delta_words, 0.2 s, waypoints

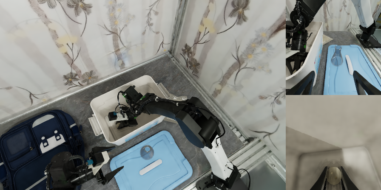R -120 756 259, -67 68 -32, -40 3 92, 26. L -102 629 85, 85 27 45, 47 -2 -88, 78. Camera 787, 0 87 50, 100 0 0

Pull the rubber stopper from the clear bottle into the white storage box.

R up 1 away 1 tipaway 0 open 19 L down 1 away 1 tipaway 0 open 1
